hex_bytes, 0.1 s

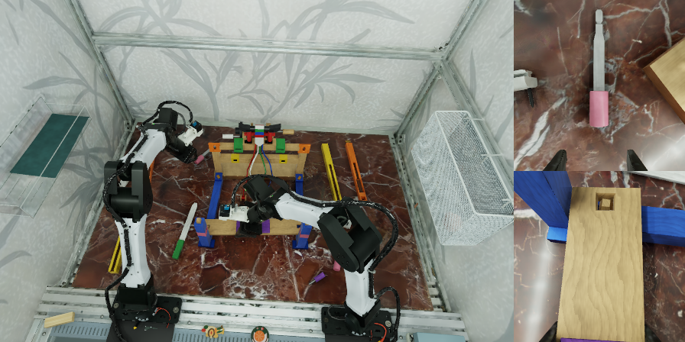R -58 925 417, -59 81 -2, -2 2 100, 54. L -246 898 697, 27 90 35, 79 0 -61, 43. Camera 967, 0 82 57, 100 0 0

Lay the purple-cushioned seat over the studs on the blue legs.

7F47FD7FA800800800870800800800800800800881
